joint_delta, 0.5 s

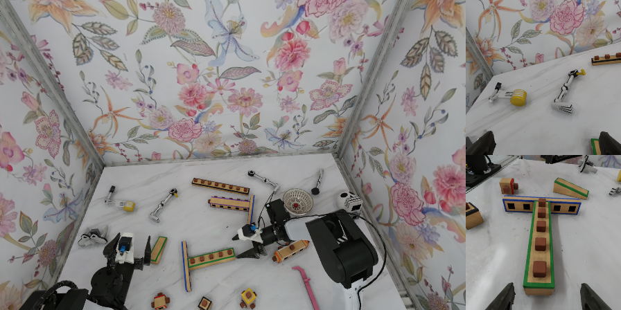R joints 18 114 53 -4 -68 -66, 293 -46 45, -13 93 -35, 99 16 5, 59. L joints -2 88 0 81 0 14, 319 293 109, 99 -3 -11, -6 -97 -25, 93. Camera -60 -28 866, 70 -3 -72, -6 -100 -2

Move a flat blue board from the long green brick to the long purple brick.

R578537468702530671499
